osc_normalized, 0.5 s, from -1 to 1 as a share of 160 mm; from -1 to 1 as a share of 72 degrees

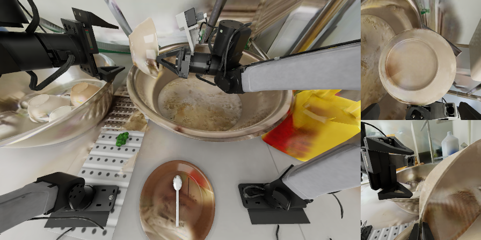R 333 51 301, 16 99 5, 97 -14 -19, 4. L 325 170 330, 77 -57 -27, 23 -15 96, 92. Camera -17 -2 462, 60 -1 -80, -1 -100 1

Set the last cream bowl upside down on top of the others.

[-0.001, 0.001, 0.002, 0.001, -0.001, 0.003, 1.00, 0.001, 0.000, -0.001, -0.001, -0.001, -0.005, -1.00]
